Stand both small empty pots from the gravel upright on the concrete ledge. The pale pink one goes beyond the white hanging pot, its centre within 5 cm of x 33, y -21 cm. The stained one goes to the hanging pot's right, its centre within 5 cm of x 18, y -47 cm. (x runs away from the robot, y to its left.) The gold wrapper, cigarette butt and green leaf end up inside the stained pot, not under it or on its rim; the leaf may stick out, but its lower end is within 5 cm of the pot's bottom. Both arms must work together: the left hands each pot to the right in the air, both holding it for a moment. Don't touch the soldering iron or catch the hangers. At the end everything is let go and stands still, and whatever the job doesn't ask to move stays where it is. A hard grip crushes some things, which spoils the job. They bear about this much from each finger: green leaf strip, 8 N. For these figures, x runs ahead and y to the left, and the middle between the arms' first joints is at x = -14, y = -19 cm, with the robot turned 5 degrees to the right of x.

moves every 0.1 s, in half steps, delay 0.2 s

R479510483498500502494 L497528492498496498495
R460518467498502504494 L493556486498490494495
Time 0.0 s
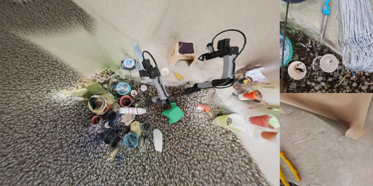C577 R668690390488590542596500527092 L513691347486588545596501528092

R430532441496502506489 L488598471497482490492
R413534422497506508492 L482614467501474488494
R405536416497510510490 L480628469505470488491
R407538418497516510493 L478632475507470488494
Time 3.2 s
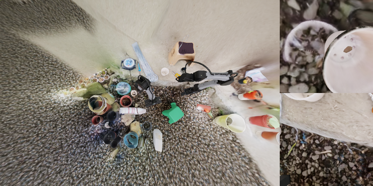C577 R610718341475590537596518520052 L507805333508597524579479558052

hold
L500516504502500500500
L501534510
L499548516504502502500
L494548526508502506500
L488544531511500509500
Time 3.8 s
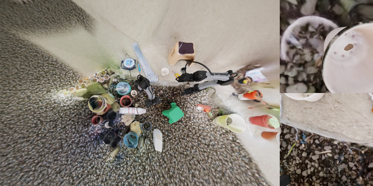C577 R610718341475590537596518520052 L509811332510597522579479557052

L484542535511498511500
L482534533511498509500
L482526529511496509500
L485512521510496507460
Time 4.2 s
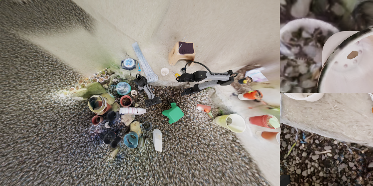C577 R610718341475590537596518520052 L509818335509597524581479555052

L487504515508496506460
L489498513506496504467
L491498511504496504487
L494498508502496502494
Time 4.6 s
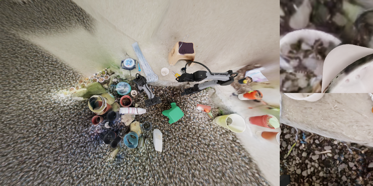C577 R610718341475590537596518520052 L508820337507596526581479555007

L494498506502496502494
L494498504502498502494
L494470500
L496444496
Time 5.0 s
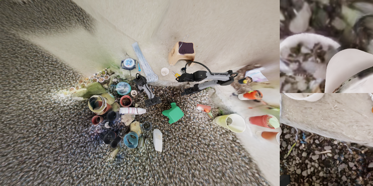C577 R610718341475590537596518520052 L508820337506596527581479555007

L506408474
L510386463502504502494
L528376434
L545376415498508498494
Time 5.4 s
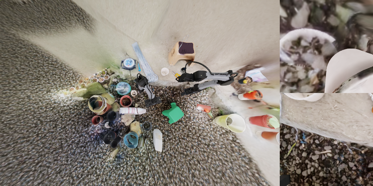C577 R610718341475590537596518520052 L508809335505596528581479555007

L562384408496512496494
L572394412494514494494
L579404421493516490494
L589412425491516487494
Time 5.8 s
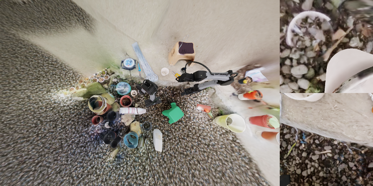C577 R610718341475590537596518520052 L513785324500595532583482553007

L596422432487516483494
L604430436485516481494
L615436455483518479494
L614432477485520483494
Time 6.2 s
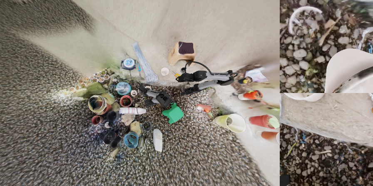C577 R610718341475590537596518520052 L523771318502594533587482546007

L608426503487520487494
L599428516487516491494
L600428532486514495494
L601428546488514499494
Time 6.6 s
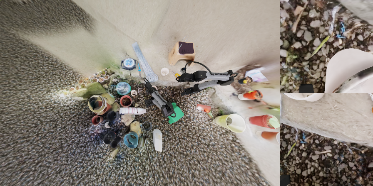C577 R610718341475590537596518520052 L542759322513595529594479526007

R480502495 L600426560492514501494
R463506488 L598424572498514502494
R439514484498502502500 L586430572502514502494
R419518485 L576438565502516502494
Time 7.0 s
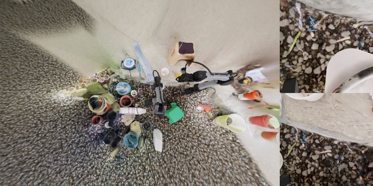C577 R608720339477590536596516521052 L561748331519596520597479510007

R424518495500506506500 L555448552504514502494
R436518500501506508500 L542458537502512504494
R458506505501506508500 L519474517502506504494
R472496506503504508500 L504482506
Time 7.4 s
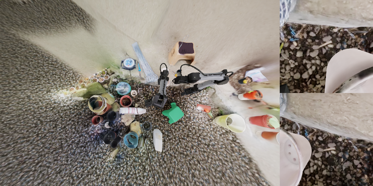C577 R600724338478591535597515520052 L571742340521596519598478501007

R480492507504502506500 L492488499
R484492507504502504500 L492488501
R486492505 L492488501
R486492505 L494488504
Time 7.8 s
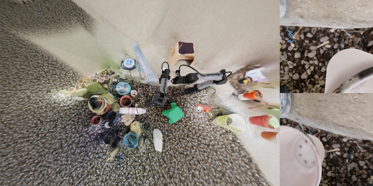C577 R598725338477591535597518519052 L572741340521596518598479500007

R488494505 L494488504
R492496505 L496490504
R498498504 L498492502
L500494500
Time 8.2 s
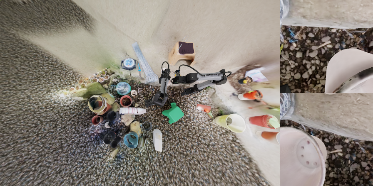C577 R596724338476590536597518519052 L572741340520596518598480500007

L500494500
L500496502
hold
hold
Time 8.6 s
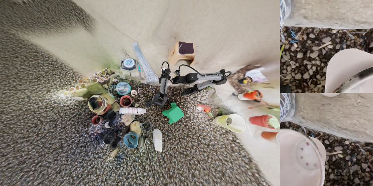C577 R596724338476590537597518518052 L571740340520596519598480500007

hold
R492516501504500498500
R484534505510500497500
R479548509512500497500
R481558513512500497500
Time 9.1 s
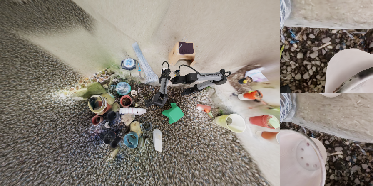C577 R595725338476589538597518519052 L571740340520596519598480500007

R489560521510500497500
R488558525506500498500
R492550526
R494544524
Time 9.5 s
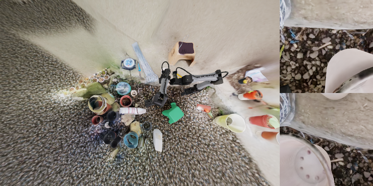C577 R591734340477588542597516520052 L571740340520596519598480500007

R501530520502498498460
R503520512502498498460
R507516508500498496467
R508514506500498496485
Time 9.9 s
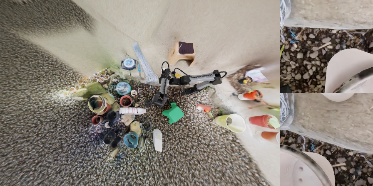C577 R590737342476587543597518518014 L571740341519596520598480502007

R508512503500494494489
R510510499500492494490 L504502494498508500494
R510510499500492494490 L504502494498508500494
R510510499501492492490 L504502494498508498494
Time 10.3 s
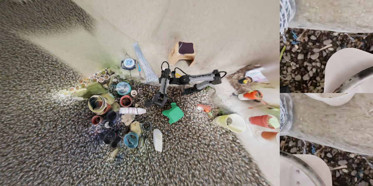C577 R590737343476587544597518516011 L571740341518596521598481503007

R512508499501492492490 L506502494498508496494
R512506497501492492490 L508500495498508496494
R512506497501494492490 L510500495498508496494
R512506497499494492490 L508500495498508496494
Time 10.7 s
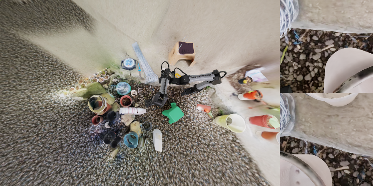C577 R589738344475586544597520517011 L570740341517596521598482504007

R512506497499494492490 L508500495498506496494
R512506497499496492490 L508500495498506498494
R512506497499496492490 L506502496498506498494
R510506497498498494490 L504502496
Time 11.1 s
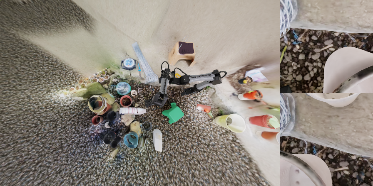C577 R590738344475586544596519519011 L571740341518596520598481503007

R508506497 L502500496
R506504496
R504504496
R504504498
